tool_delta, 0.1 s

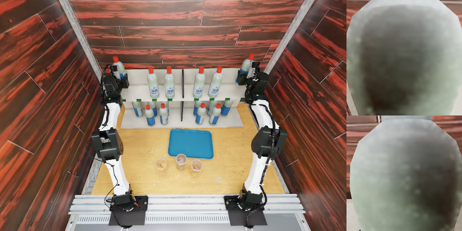R 438 513 764, -3 -2 100, 100 -1 3, 58. L -329 523 753, 0 -1 100, 100 0 0, 58. Camera 902, -1 78 63, 100 1 0

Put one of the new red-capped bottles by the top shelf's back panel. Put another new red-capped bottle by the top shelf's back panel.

R465502510498494501488 L467504509501495499488
